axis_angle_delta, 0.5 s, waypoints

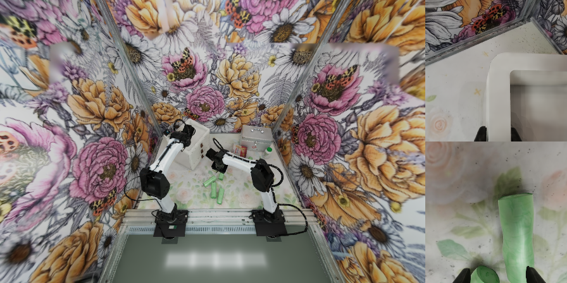R 295 -6 78, 18 -5 -98, -42 -90 -4, 49. L 387 309 262, 44 59 -68, 86 -50 11, 17. Camera -128 55 901, 65 -1 -76, -1 -100 1

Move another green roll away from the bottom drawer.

right position: -7.0 9.3 1.9; rotation: 0.17 0.33 -0.93 30.3; gripper: 5.0
left position: 0.0 0.0 0.0; rotation: 0.55 -0.03 -0.84 0.1; gripper: 0.3
